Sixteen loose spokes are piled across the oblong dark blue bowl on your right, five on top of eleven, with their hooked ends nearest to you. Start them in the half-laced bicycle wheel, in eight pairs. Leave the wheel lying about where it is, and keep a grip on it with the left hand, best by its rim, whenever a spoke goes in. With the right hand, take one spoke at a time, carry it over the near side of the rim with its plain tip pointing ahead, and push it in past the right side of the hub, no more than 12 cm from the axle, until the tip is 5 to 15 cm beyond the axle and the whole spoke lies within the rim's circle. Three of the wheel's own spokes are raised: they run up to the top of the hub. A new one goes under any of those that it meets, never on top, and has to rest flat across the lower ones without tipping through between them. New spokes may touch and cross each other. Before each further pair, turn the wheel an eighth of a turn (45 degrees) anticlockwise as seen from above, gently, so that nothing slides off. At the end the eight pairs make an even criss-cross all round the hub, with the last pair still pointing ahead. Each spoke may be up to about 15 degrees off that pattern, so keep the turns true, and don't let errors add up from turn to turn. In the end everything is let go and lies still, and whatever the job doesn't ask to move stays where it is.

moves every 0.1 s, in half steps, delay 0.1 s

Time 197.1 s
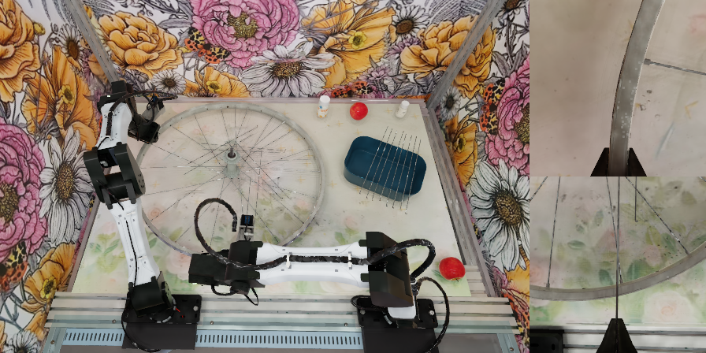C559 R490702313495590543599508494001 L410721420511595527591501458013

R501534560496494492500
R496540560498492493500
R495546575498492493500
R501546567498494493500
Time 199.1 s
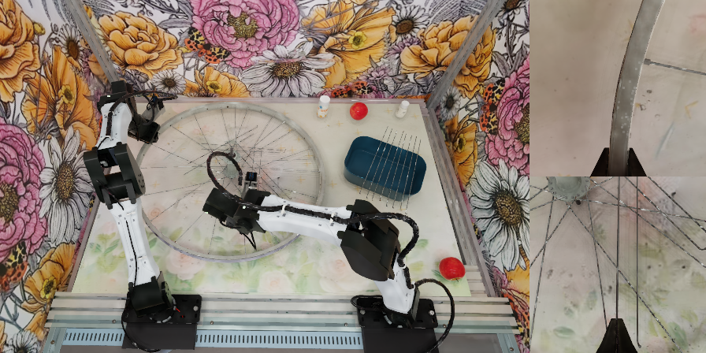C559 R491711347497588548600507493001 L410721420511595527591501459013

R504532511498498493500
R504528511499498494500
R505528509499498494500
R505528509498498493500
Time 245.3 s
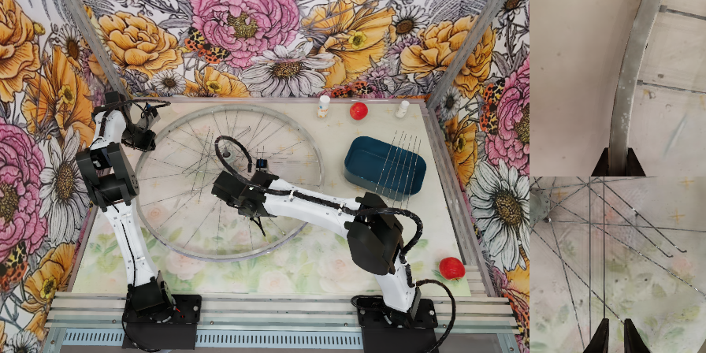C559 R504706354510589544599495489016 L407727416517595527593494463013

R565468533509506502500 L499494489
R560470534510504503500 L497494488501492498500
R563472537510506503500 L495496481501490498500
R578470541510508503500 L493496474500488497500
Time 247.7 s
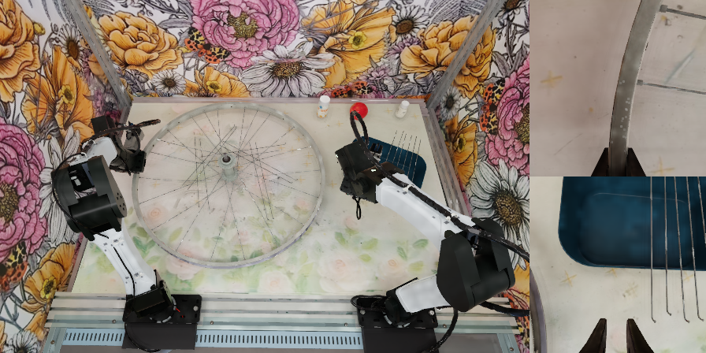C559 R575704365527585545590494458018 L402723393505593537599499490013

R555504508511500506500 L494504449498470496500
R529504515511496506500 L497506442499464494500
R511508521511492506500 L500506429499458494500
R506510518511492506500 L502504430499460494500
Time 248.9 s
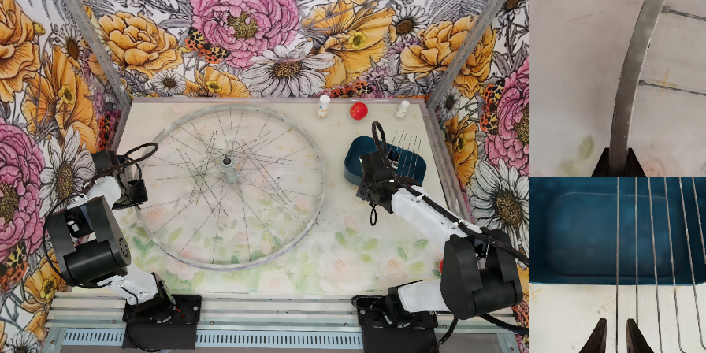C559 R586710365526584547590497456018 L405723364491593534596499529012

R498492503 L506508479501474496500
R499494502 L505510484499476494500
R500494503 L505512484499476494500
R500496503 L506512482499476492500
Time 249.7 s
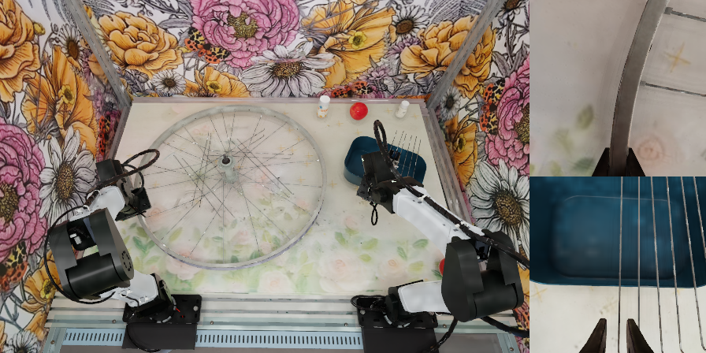C559 R586710365525584549590498457018 L407724357489594531592497539012

L505510494501480493500
L504510495501482493500
L501508498502484494500
L502506501502484494500
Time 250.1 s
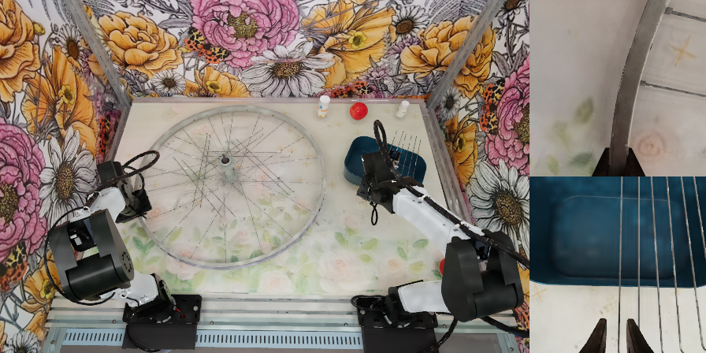C559 R586710365525584549590498457018 L408725355490595530591497542012

L502506501502486494500
L500504503504486495500
L500504503504486495500
L500504503504486495500
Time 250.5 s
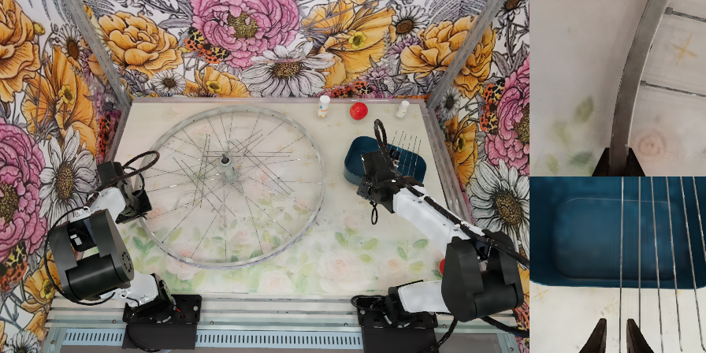C559 R586709366524584549590499457018 L408725355490595529590496542012

L499500507504488495500
L498498509504490498500
L498498509504490498500
L497498508504490498500
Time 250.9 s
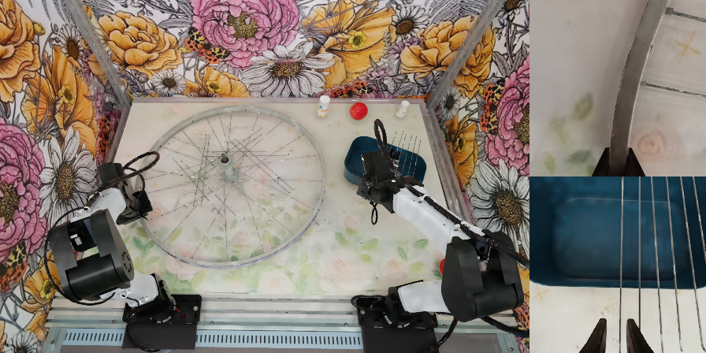C559 R586709366524584549590499457018 L409726354490595529590496544012

L497498508504492498500
L497498508503496500500
L497498508
L497498508
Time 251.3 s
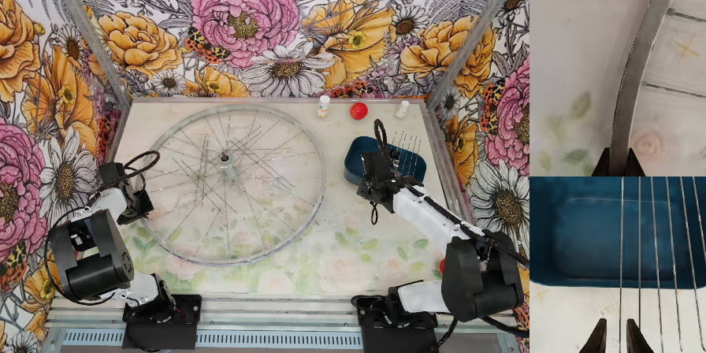C559 R586709366524584549590499457018 L409726355491595529588495547012

L497498508
L497498508
L497498508
L497498508
L497498508
L496498505
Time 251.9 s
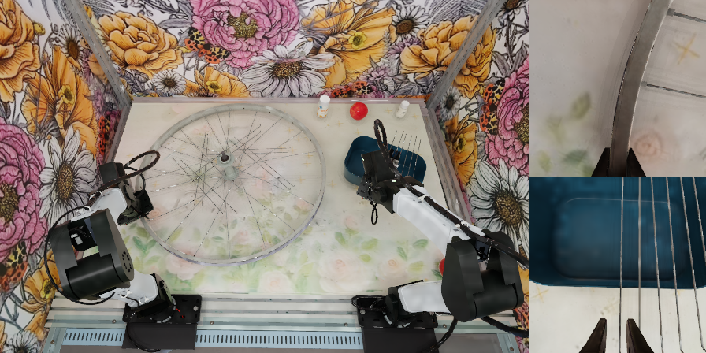C559 R586709366524584549590498457018 L409726355491595529588494547012

L496496505
L496496505
L496496505
L498496503
L498496503
L498496503
R501506498 L498496503
R501510498 L498496503
R501516498 L498496503
R502520497 L498496503
R502522497
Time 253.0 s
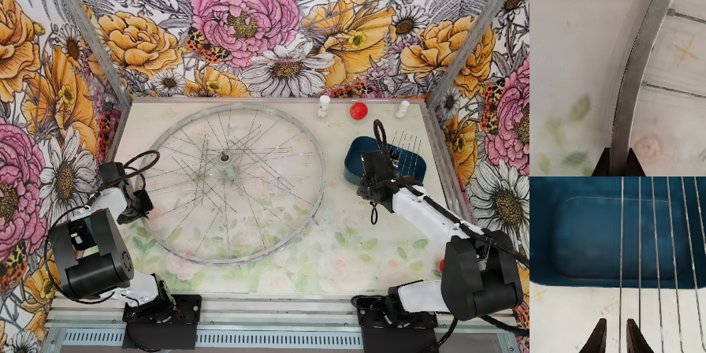C559 R586710366525584549590498457018 L409726355490595530588494547012

R505526494
R505528494
R505528494
R503526492
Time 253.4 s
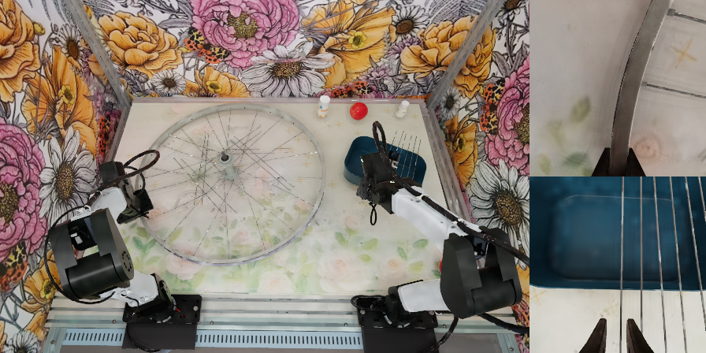C559 R586712366525584549590498457018 L409726356490595530589494546013

R503524492
R503520492
R503518492
R503516492
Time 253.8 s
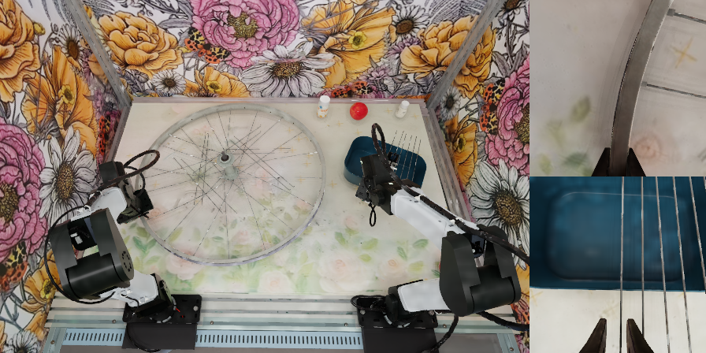C559 R586713366525584549590499457018 L409726356490595530589494546013

R503516492
R505516491498500499495
R505516491498502499495
R503512492498500499493
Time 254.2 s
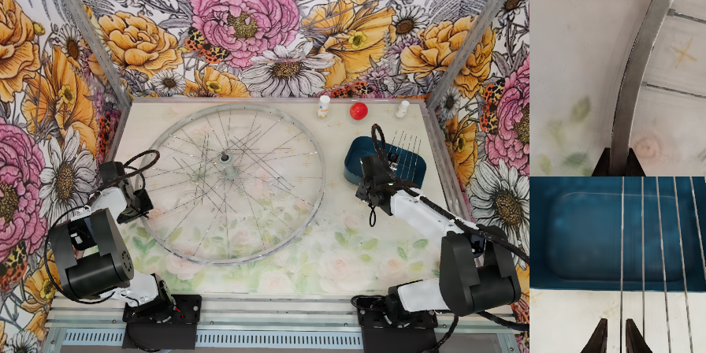C559 R586714366525584549590499457015 L409726356490595530589494546013

R502506497500500500494
R500500500501500498495
R500500500501500498495
hold
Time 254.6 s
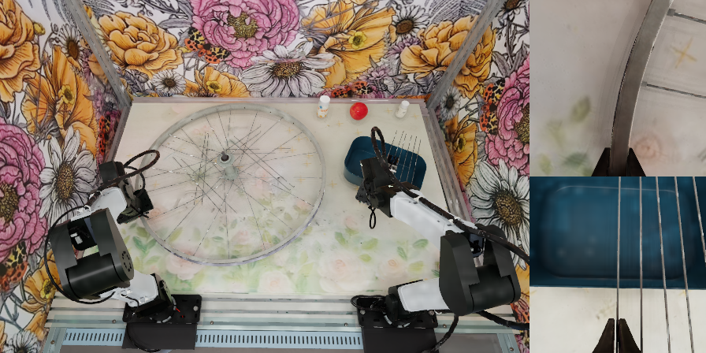C559 R586715365525584549590498457003 L409726356490595530589494546013

hold
hold
hold
R501486498
R501476498
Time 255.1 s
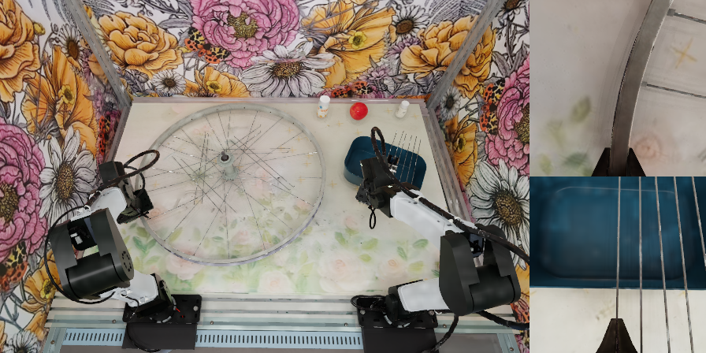C559 R586715365525584549590498457001 L409726356490595530588494546013

R494456485
R484436472
R475418455
R467414441
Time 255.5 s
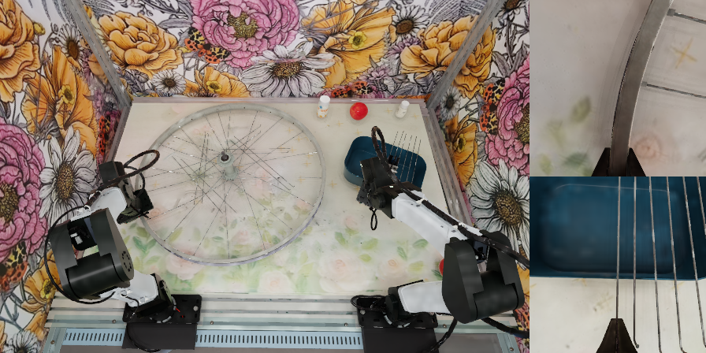C559 R586711362526584548591497458001 L409726356490595530588494546013

R479438453
R495466468499506502500
R504484485497508500500
R503488492499506502500
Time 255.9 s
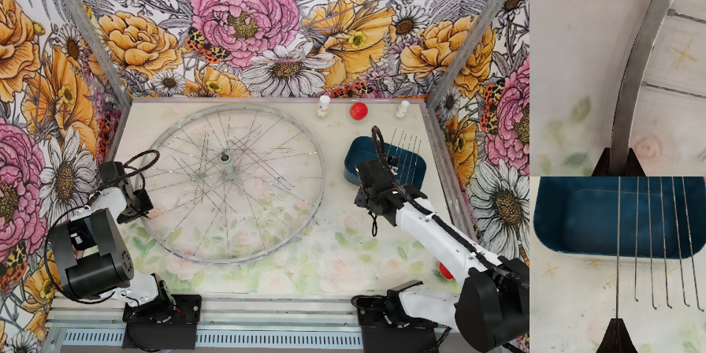C559 R582704356525583550591497459001 L409726356490595530588494546013

R501484498
R502484501
R499484504
R499486504
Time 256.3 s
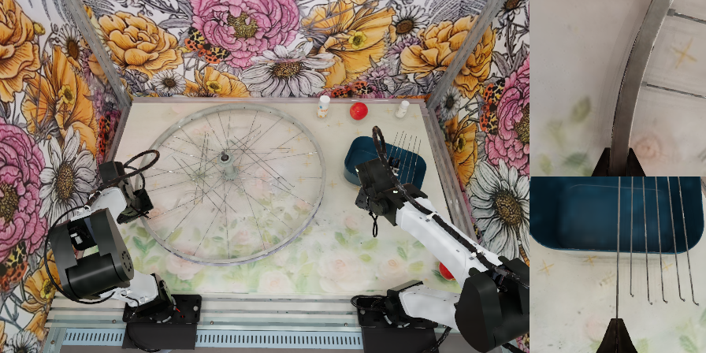C559 R582703355525584548590497457001 L409726356490595530588494546013

R500490503
R500494500
hold
hold
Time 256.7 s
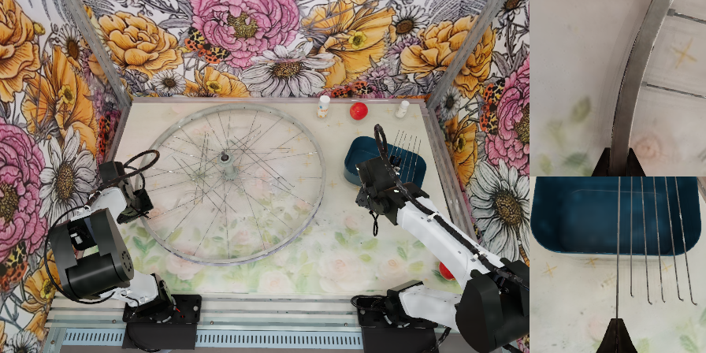C559 R582702356525584549590498457001 L409726356490595530588494546013

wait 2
R484500495498496499500
R470500487498492499500
R446500475497484498500
R430502463497480498500
R434500464497482498500
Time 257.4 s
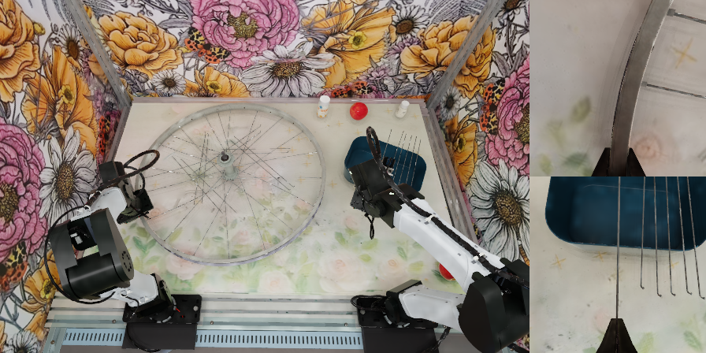C559 R576702354523584550593497463001 L409726356490595530588494546013

R437500461495484496500
R438500459495486496500
R441502461495486496500
R441506459494486495500
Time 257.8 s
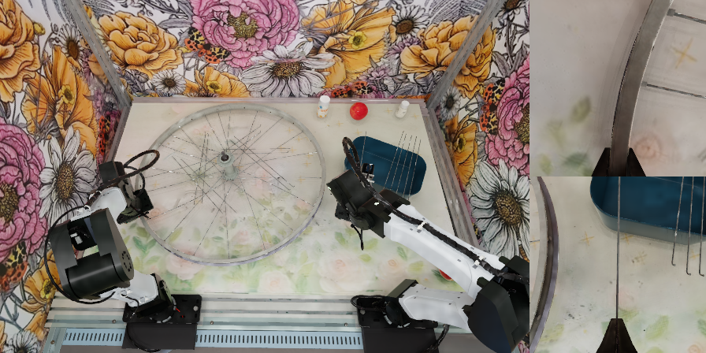C559 R564700348516584552597497475001 L409726356490595530588494546013

R441510456492486494500
R442510457491486493500
R441510456492486491500
R442508454492486491500
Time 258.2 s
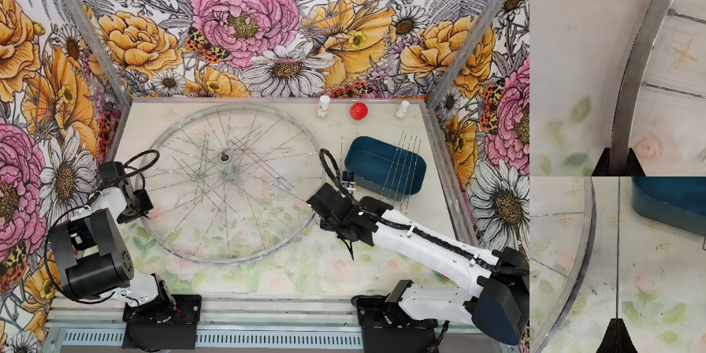C559 R552700342511585552599496485001 L409726356490595530588494546013

R437508451493484492500
R438508449493484492500
R438510449495486491500
R438512449493486489500
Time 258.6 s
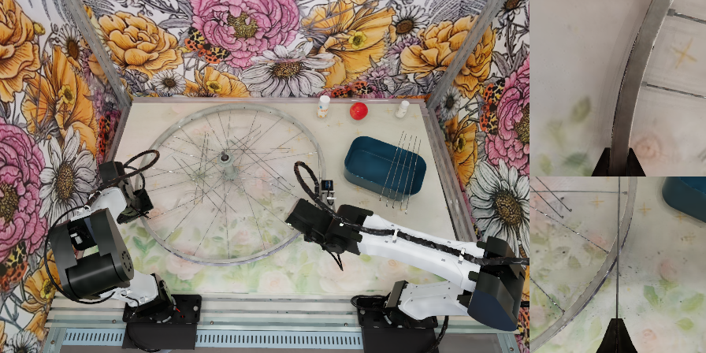C559 R539699334505585552600496497001 L409726356490595530588494546013

R460514463496492489500
R463514463496496489500
R459516458497498490500
R444516448497496490500
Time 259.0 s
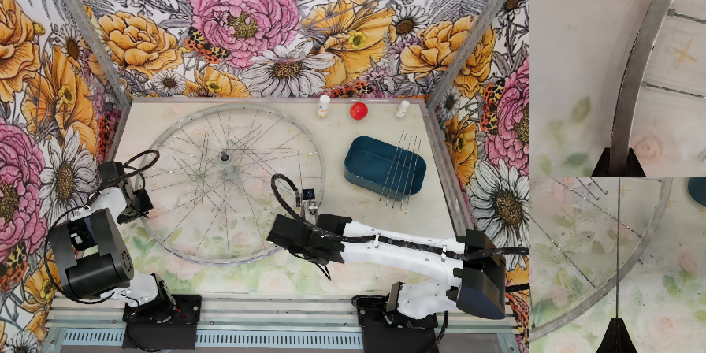C559 R529699328503586551600495504001 L409726356490595530588494546013

R461516459497496490500
R464516462497502490500
R461514459500504490500
R447516451500504490500
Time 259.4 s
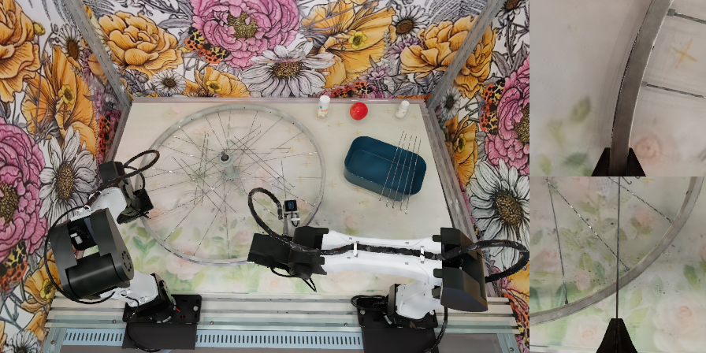C559 R519699321501586550600495507001 L409726356490595530588494546013

R463518456499502489500
R469520458499504489500
R471520457500506487500
R463522453500506487500
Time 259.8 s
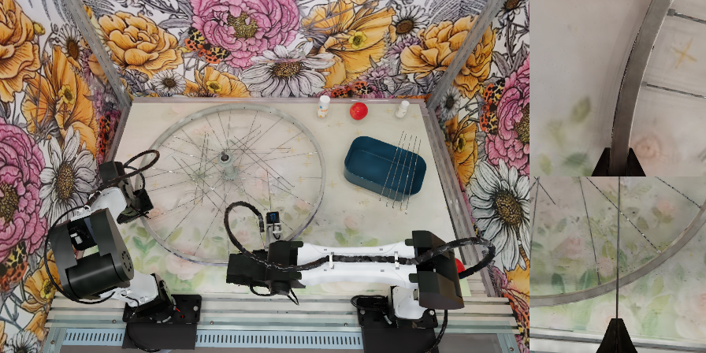C559 R509699314500587550600496508001 L409726356490595530588494546013

R469526465500504487500
R483526486501504486500
R499520527501504486500
R507518556503502487500
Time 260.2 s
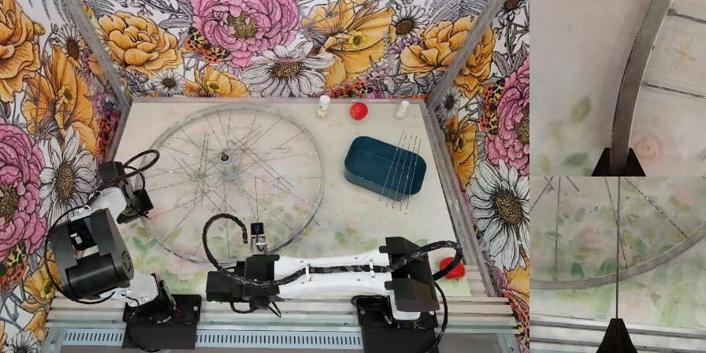C559 R500700308499587550600497507001 L409726356490595530588494546013

R514520582504502485500
R510524594503498487500
R504526595503494487500
R501528567503492487500
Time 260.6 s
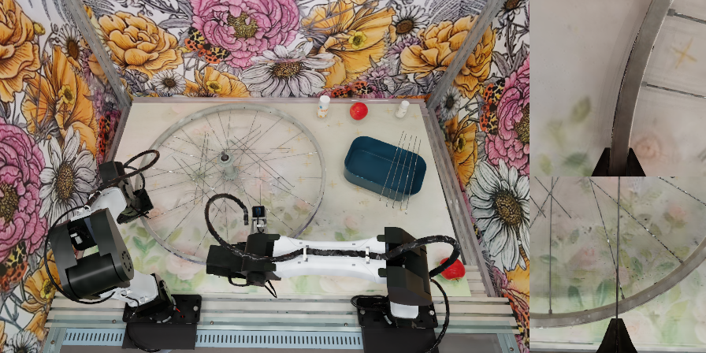C559 R501700320502586550600496502001 L409726356490595530588494546013

R498534564501492488500
R497538569501490488500
R496542583500492490500
R500540571499494489500
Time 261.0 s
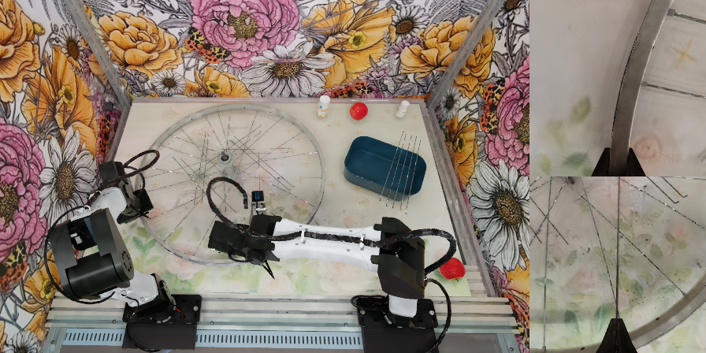C559 R501702331503586552600495503001 L409726356490595530588494546013

R496540563497492490500
R492538549496490492500
R493538548495492493500
R494540543493494492500
